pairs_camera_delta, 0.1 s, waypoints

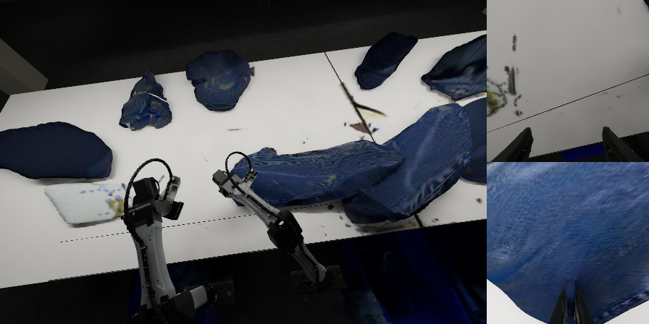R 18 144 919, 33 17 93, 79 49 -37, 9. L -285 170 755, -6 12 99, 94 33 2, 70. Camera 967, -6 -45 -89

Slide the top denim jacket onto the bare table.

R: position x=-44 y=-7 z=+11 rotation rx=+3.0 ry=-7.6 rz=+0.1 grip=-8 | L: position x=-5 y=+3 z=+8 rotation rx=-1.2 ry=+0.0 rz=+0.3 grip=-6
